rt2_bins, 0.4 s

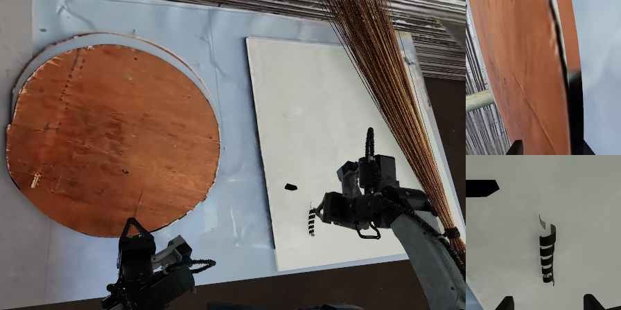R 250 -338 95, 9 -4 -100, -27 -96 1, 48. L 255 114 25, 86 5 -51, -51 1 -86, 37. Camera 147 203 871, 29 -36 -89, -11 -93 34

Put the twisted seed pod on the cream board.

0 128 128 133 128 129 128 120 113 128 131 126 162 130 116
